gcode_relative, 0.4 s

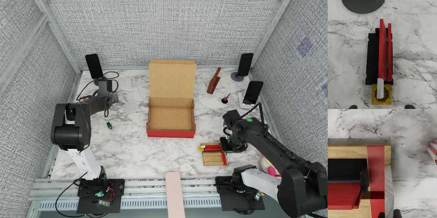R 141 -273 51, 0 0 -100, 0 -100 0, 6. L 466 326 61, 67 21 -71, 30 -95 0, 43. Camera -144 30 856, 55 -1 -84, -2 -100 0

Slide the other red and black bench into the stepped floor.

T1 G91 G1 X0.0 Y0.0 Z0.0 A0.0 B0.0 C0.0 S0.0
T2 G91 G1 X7.3 Y2.5 Z-19.5 A0.0 B0.1 C0.0 S44.4
